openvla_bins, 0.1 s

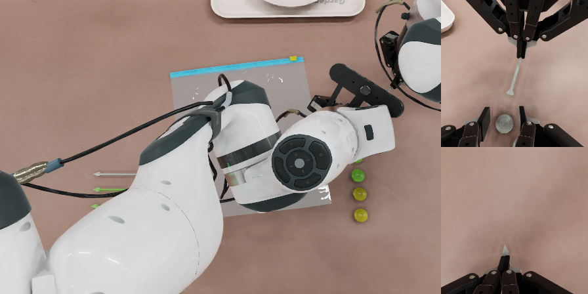R 318 -117 911, 2 35 94, 60 74 -29, 2. L 243 -56 914, 43 -22 88, 78 58 -24, 40. Camera 865, -2 -35 -94

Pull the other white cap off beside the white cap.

128 128 128 128 128 128 0 128 125 121 128 128 128 114
